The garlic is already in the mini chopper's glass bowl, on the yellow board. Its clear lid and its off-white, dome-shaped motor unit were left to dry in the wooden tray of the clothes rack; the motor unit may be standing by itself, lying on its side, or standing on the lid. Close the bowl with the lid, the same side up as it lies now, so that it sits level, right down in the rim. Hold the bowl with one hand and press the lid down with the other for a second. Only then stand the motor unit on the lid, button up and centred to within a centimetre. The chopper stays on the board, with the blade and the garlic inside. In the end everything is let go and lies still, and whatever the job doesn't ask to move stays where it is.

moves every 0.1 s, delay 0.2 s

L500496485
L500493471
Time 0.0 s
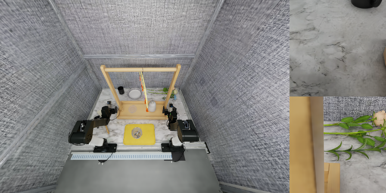C551 R562694375502519598600496499092 L405702380490544589599510506093

L500489461
L503486460
L506489459498500500500
L508496459495500499500
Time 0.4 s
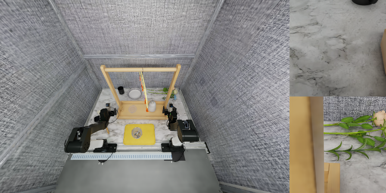C551 R562694375502519598600496499092 L405699371491542590599509506093

L518501467490498499500
L528507475486497498500
L531510481484496498500
L527503492485492498500
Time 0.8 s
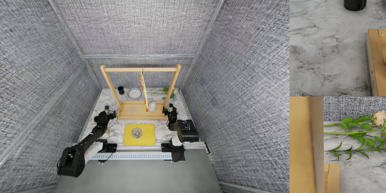C551 R562694375502519598600496499092 L411693361494542591600508503093

L526498501487490498500
L527498506487490498500
L528501508487490498500
L528501508487489498500
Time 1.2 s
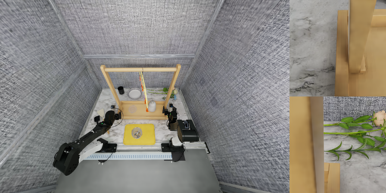C551 R562694375502519598600496499092 L425695359496555583600507500093

L529500509488490497500
L529504509486490497495
L529507509484491497495
L525509508485492498500
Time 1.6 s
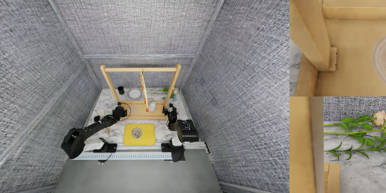C551 R562694375502519598600496499092 L438696363494567574600504504092

L521512507484493498477
L517515505483494497477
L516515505484495497488
L510512501487496498500
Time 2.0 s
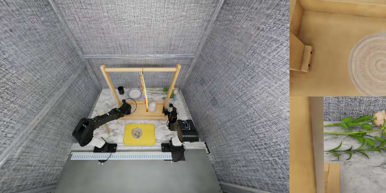C551 R562694375502519598600496499092 L448698368492577564599502510072

L507511499488497498467
L505510499489497499467
L505509501490497499482
L503509502491497499500
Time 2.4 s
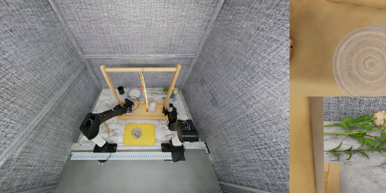C551 R562694375502519598600496499092 L453702370493584554599501512042

L500508501492497499500
L499507502492497500500
L500506502493497500500
L500505503493498500500
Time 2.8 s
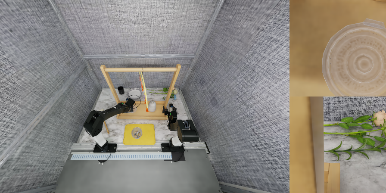C551 R562694375502519598600496499092 L455705371494588548599500513034

L498504500494498500500
L496502499496498501500
L496501498497498501500
L496500499497498501500
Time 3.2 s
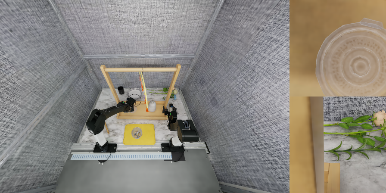C551 R562694375502519598600496499092 L456707372494590544599499514034

L496500499498498501500
L496500499498499501500
L496500500
L497501500
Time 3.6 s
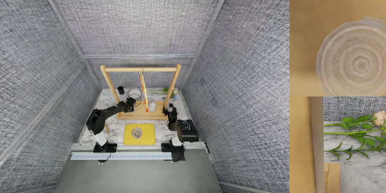C551 R562694375502519598600496499092 L456707372494590543599499515034

hold
hold
hold
hold
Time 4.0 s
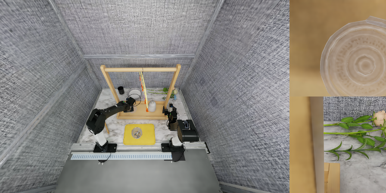C551 R562694375502519598600496499092 L455707372493591542599500516034

hold
L494506508
L489511515
L490511516
L492512515
L497510513501502500500
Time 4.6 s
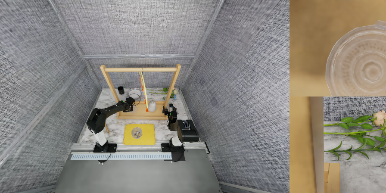C551 R562694375502519598600496499092 L452709374492591541598501518034

L497510513
L498508510
L500506508502502500500
L503505506503502499500
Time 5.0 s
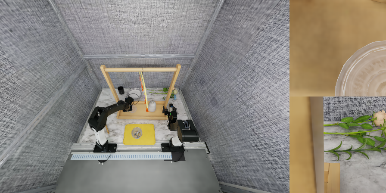C551 R562694375502519598600496499092 L450713377491591540598502518034

L503507505502502499500
L501510503
L500513500
L499514499
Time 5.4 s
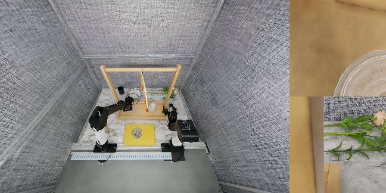C551 R562694375502519598600496499092 L450714379492591541598500518034

L499512498
L499509498
L499506498
L499505498
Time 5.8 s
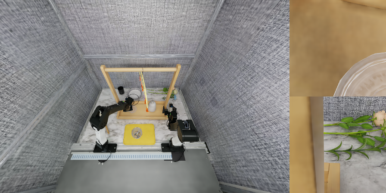C551 R562694375502519598600496499092 L450716380493591541598500518034

L499505498
L499503499
L499502499
L499502498
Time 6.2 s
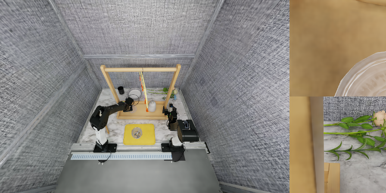C551 R562694375502519598600496499092 L450717380493591542599500517034

L500501498
L500501498
L500501498
L500501498
L499501498
L500501498
L500501498
L500501498
L499501498
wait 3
L500500499500500500467
L500500499500500500467
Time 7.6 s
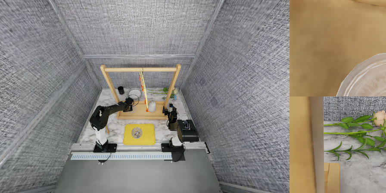C551 R562694375502519598600496499092 L450718380493590542599500516033

L499500498500500501487
L499501498499500501492
L498501498499500501492
L498501498499500501492
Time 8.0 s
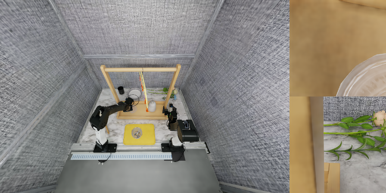C551 R562694375502519598600496499092 L451717380494590543599499516009

R499495486 L498495498
R498489472500499500500 L498490498
R497484460500498500500 L498484498
R497489469 L498484498
R495499469496492500500 L499472498
R493509465492486500500 L499460500
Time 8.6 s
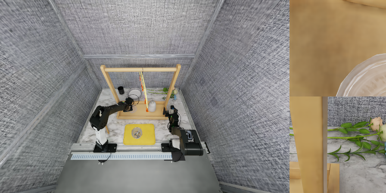C551 R561687367501513599600496499092 L451717380493591542599499517009

R492509463492484499500 L501454503
R480508465493478499500 L505444501505502498492
R469520467489474499500 L508438497506503498492
R471527473487477500500 L507445496506503497492
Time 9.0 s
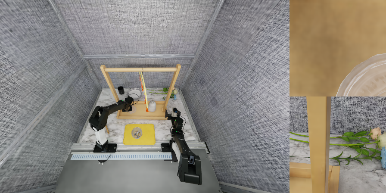C551 R562680357494509599600494506092 L449713377491593536599504516009

R469525475488477500500 L511455485506506497492
R469523477489477500500 L513466475505508497492
R470519477492478499500 L515472467505509497492
R470512477495478499500 L515476463504510497492
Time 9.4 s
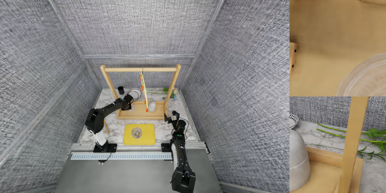C551 R556683350475515596596494526092 L450702373493592538599502513009

R470509478496478499500 L515478464504510497492
R470509478496478499500 L516480464505510496492
R471506478497478499500 L516481464505510496492
R472503478498478498500 L516481463505509496492
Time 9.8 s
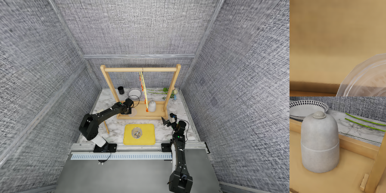C551 R548687344457521588589495544092 L454699359497592538600503502009

R472500479499478498500 L516481464505508495492
R472497479500478498500 L516482463504508495492
R472498479500478499500 L514483463504507495492
R472499478499478499500 L514483464504507495492
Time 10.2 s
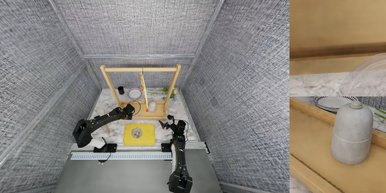C551 R541690339442525578580495560092 L458697345502592538599502489009

R472499478499478499500 L513484463504507495492
R472498478499478499500 L513484463504506496492
R472498477499478500500 L512484463504506496492
R473499477499478500500 L512485464505505496492
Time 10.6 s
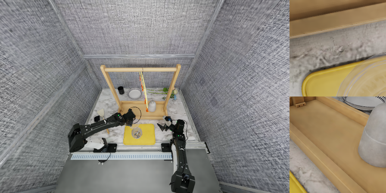C551 R534691333429527565567495574092 L462696330509593537597500476009

R474499477500478500500 L511485464505505496492
R474498478500479500500 L510485465504505496492
R471498475500476500500 L507486480504501495492
R468497473500474500500 L503487494504498495492
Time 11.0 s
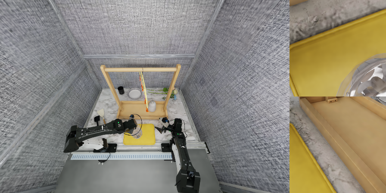C551 R526693328418530549550497586092 L467695316514592536594500465009

R468497473500474500500 L501488504504496496492
R471497475500476500500 L501488506504496496492
R476495480501480501500 L502488506504497496492
R485492489503487502500 L503488505504498495492
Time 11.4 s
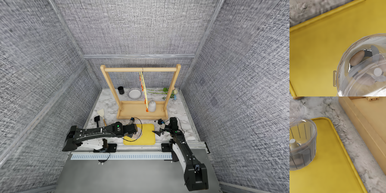C551 R516695320409533525527500596092 L467694311514592535593500462009

R487491491503489502500 L504488505504498495492
R488491491503490502500 L504490504503499496492
R486492490502489502500 L504494503
R488493492502491502500 L504496501
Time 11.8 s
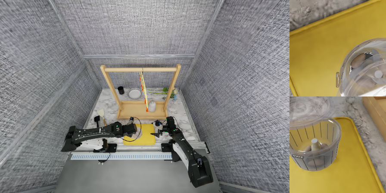C551 R512696315407534513514500599092 L467693311516591538593499464009

R490493493502492502500 L504497500
R490492494502492502500 L503497500
R490493494501492502500 L502498501
R490493495501492502500
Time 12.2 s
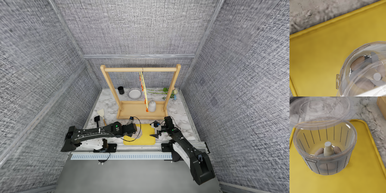C551 R509697313406534505506501600092 L467692312516591539594498465009

R493492496502494502500
R495491498502496502500
R497491498502497502500
R497492499502497502500
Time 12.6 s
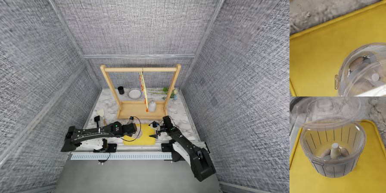C551 R507697311406535500501502600092 L467691312517590539594498465009

R497492499501497502500
R497492498501497502500
R497493498501497502500
R499496497
R499499497
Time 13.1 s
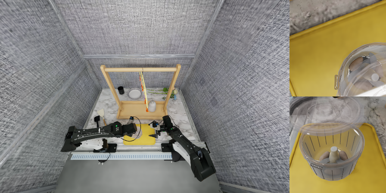C551 R506696312406534500500500600092 L467691312517590539594498465009

R500499498
hold
hold
hold
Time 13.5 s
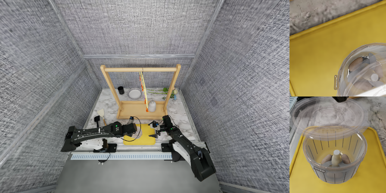C551 R506695311406533498498499600092 L467691312517590539594498465009

hold
hold
L502508503
L503514507
L503519509
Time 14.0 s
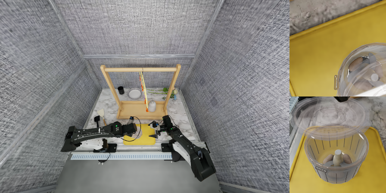C551 R506695311406533498498500600092 L468691312517590540594498465009

L499520507
L498521502
L498519500
L496520499
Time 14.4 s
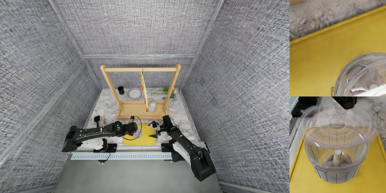C551 R506695311406533498498500600092 L469694314518590540593497465009

L496517499498500503492
L496515499
L496514499
L495515499
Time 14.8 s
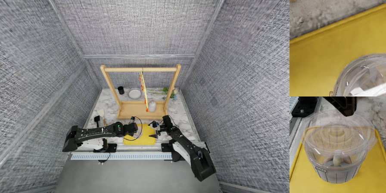C551 R506695311406533498498500600092 L470696315519590540593496464009

L494516499499499503492
L494516499499499503492
L494516499499499503492
L494514499
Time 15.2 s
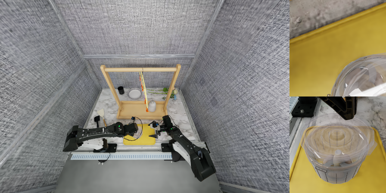C551 R506695311406533498498500600092 L470698315519590540593496464009

L494512499
L494511499
L494511499499499503492
L493511499499499503492
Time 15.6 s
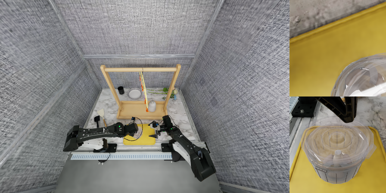C551 R506695311406533498498500600092 L470699315519590540593496464009

L493511499499499503492
L494509499
L496504500
L498501501
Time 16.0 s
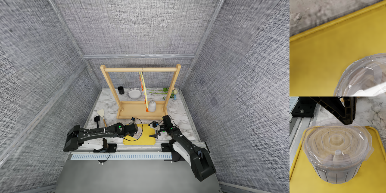C551 R506695311406533498498500600092 L469701314518590539593497464009

L499500501
hold
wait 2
L499500500500500500516
L499500500500500500516
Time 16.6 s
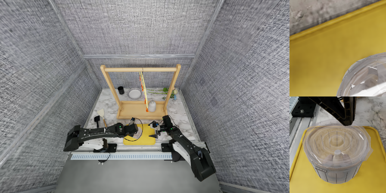C551 R506695311406533498498500600092 L469702314517590539593498464009

L499500500499500500513
hold
hold
hold
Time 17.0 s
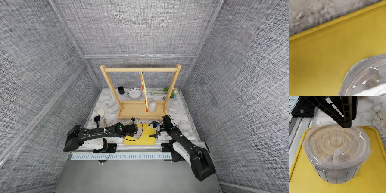C551 R506695311406533498498500600092 L469702315517590539594498465023

R493509500500499500500 L502490497
R486518500500497500500 L503480497498500499500
R481527500500496500500 L513479494491500495495
R480532500500497500500 L521482490484499491495
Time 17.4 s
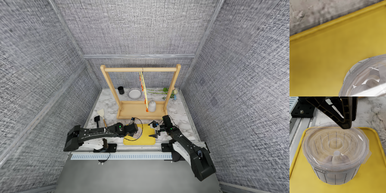C551 R505695311406533497496499600092 L469701315516591539594498465023

R479527503503498501500 L525491487478498490494
R478521505505498502500 L526498484475498491494
R477515506506499504500 L523505484478499492494
R477513504506500504500 L519508485482500492494
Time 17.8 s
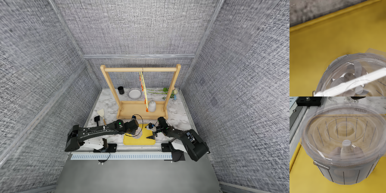C551 R499707310407536488490506599092 L474696313523594527594486468017

R478509503506501504500 L513511489488500494495
R478505502505502504500 L511513493493500496495
R479502502504503503500 L505515495496500498495
R480501502503503503500 L502513497
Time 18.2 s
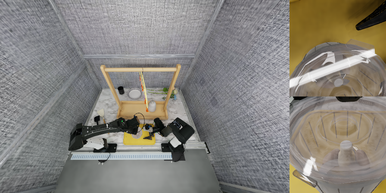C551 R492713310408535486486504599092 L478699310528595512593476472006

R485498504503503503500 L502508498
R488499505502503502500 L501508498
R490499503502503502500 L500510498
R490501500 L499511498
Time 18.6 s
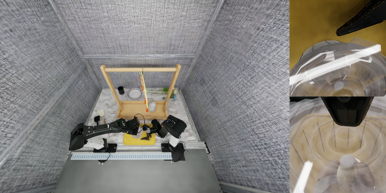C551 R486715309407534486486502599092 L478701309529595510593475472000

R491503499 L498512498
R494501500 L497515497
R496500501 L496518496
L496519496498500502500
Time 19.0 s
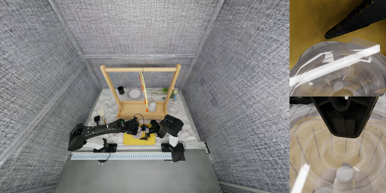C551 R483715309407534487486501599092 L478701309531594511592473472000

L496519496497500503500
L495519496497500504500
R500501499499501499495 L495519496497500505500
R501502499499501499495 L494519496497500505500
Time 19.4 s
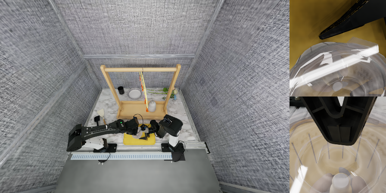C551 R482715310406533488487500599092 L479701309534593512591471472000

R501501499499501499494 L493519496497500505500
R502501500499501499494 L493519496497500505500
R502501501500501499494 L493519496497500505500
R502501501500501499495 L494519496497500506500
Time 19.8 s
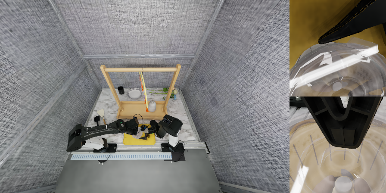C551 R482715309406533488487500599087 L479701309534593512591470472000

R502501501500501500507 L493519496497500506500
L493519496497500506500
L493519496497500506500
L493519495497500506500
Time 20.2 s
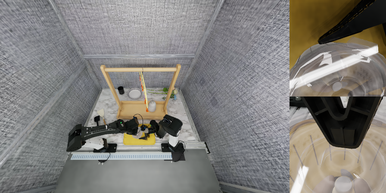C551 R482715310406533488487500599087 L479701309534593512591470472000

L493519495497500506500
L493519495496500506500
L493519495496500506500
L493519495496500506500
L493519495497500506500
L492519495497500506500
L492519495496500506500
L492519495496500506500
L492519495496500506500
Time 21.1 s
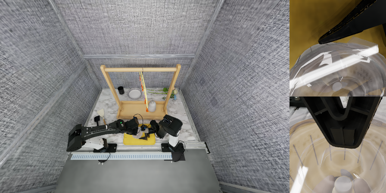C551 R482715310406533489488500599087 L479701309535593512591470472000

L492519495497500506500
L492519495497500506500
L492519495497500506500
L492519495497500506500
L492519495497500506500
L492519495497500506500
L492519495497500506500
L492519495497500506500
R500501499499500499514 L495513496497500506500
R500501499499500499506 L497507497497500506500
L499500498497500506500
